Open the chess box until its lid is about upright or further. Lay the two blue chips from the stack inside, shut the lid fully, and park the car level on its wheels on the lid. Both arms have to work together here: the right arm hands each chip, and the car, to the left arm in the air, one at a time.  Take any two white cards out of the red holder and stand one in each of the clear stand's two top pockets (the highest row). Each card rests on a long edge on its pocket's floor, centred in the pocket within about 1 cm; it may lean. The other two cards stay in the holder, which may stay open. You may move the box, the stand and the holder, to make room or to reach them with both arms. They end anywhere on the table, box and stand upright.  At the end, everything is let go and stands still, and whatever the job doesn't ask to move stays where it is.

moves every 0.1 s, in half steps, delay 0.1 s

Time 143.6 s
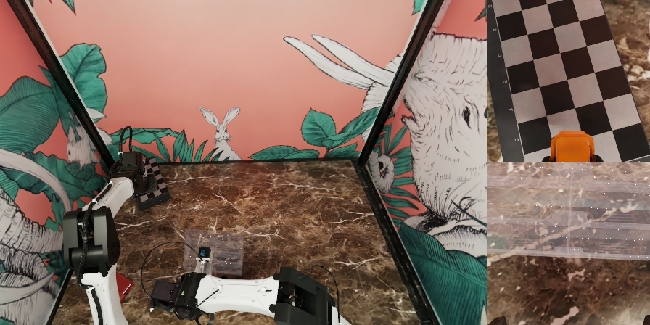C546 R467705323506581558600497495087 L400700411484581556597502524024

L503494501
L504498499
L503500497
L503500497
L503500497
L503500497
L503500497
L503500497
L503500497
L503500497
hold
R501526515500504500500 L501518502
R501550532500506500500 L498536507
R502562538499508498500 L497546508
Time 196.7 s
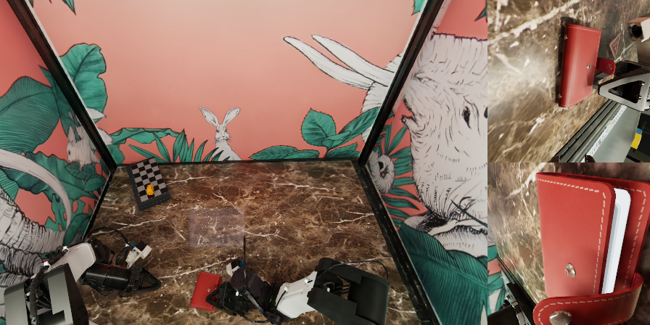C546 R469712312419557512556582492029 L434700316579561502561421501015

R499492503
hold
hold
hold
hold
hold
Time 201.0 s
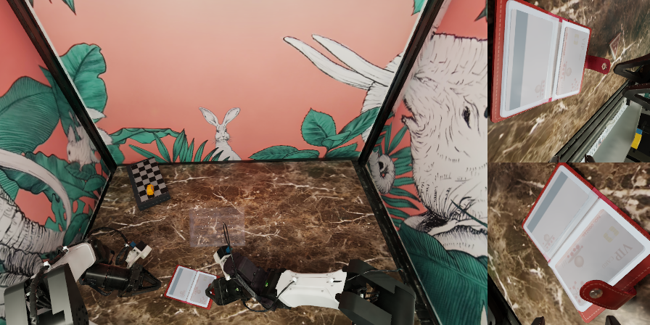C546 R471705315429568515565557549039 L434700316579561502561421501015

R519514495536458488500
R518512495537458490500
R518514495535458491500
R518514495534458489500
R516512496535458491500
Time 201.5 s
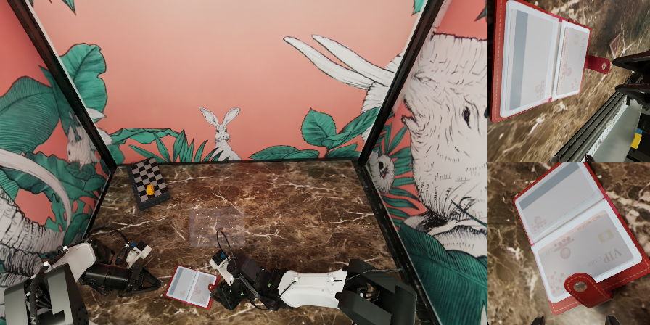C546 R474707315430570515554538576039 L434700316579561502561421501015

R516512496535458491500
R519516495534458489500
R518514495535458491500
R515512494535458491500
R515512494535458491500
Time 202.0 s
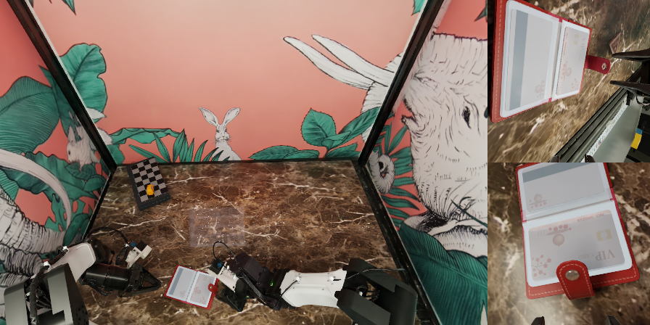C546 R477710315431571515535514593039 L434700316579561502561421501015

R514510497537458490500
R511508496525468493500
R509504495514480497500
R507502495504490499500
R507502495
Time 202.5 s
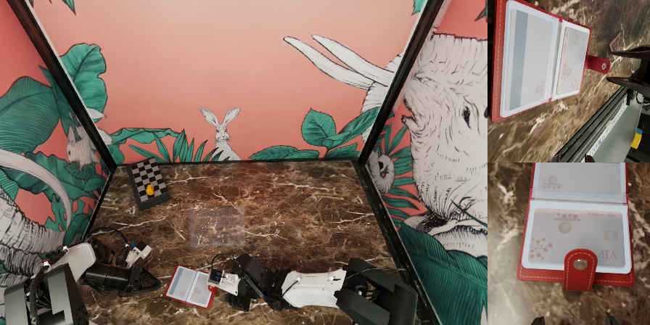C546 R479712314431571515518496598039 L434700316579561502561421501015

R505502496
R505502496
R504502494494498500500
R503504492
R503504492
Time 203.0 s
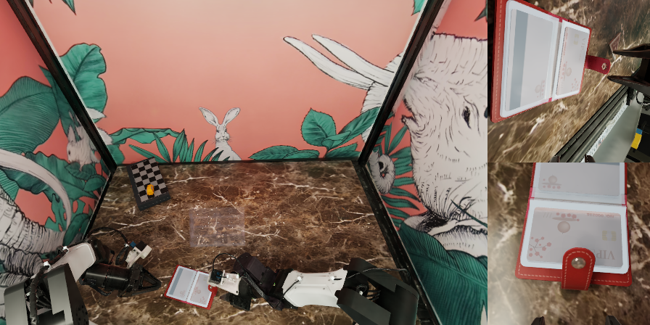C546 R479711315430570515517497598039 L434700316579561502561421501015

R502504493
R503504497
hold
hold
hold
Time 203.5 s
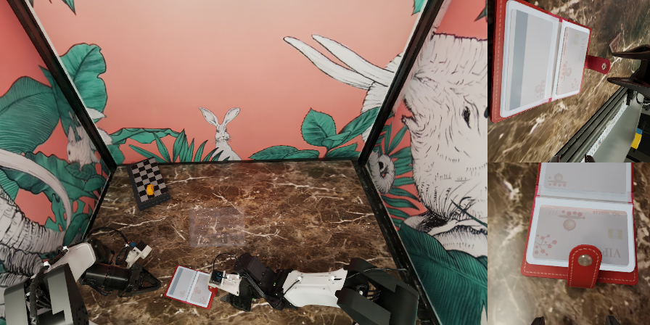C546 R479712314431571513516498599039 L434700316579561502561421501015

hold
R486510508500506500500 L521516511500512500500
R472518515500512500500 L545530523500522500500
R462524519500514500500 L558540534500528500500
R456526525502514499500 L561542543502526499500
R453516522505510502500 L555538548506522498500
R456510519506508504500 L551534545506518498500
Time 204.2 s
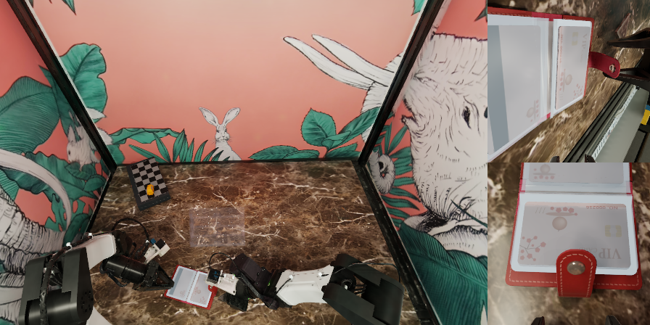C546 R476716316433573515522500598039 L444707319577561484561421490015

R463506516506508504500 L539526536505512496500
R473504513505506502500 L533522526
R478500510505504502500 L530520516
R480500510505504502500 L530518510
R481500507505502502500 L527516503
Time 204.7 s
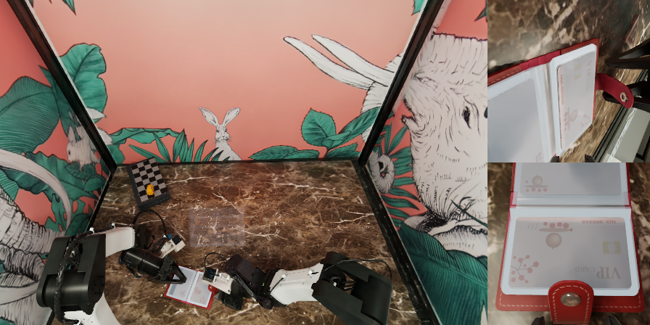C546 R474717317432572516523500597039 L450712324576562480560422483015

R481502507 L525516497497496497500
R483502506 L522516496497496497500
R487502505 L523516498497496497500
R493500503 L522516496494496496500
R494498502 L520514497496496495500
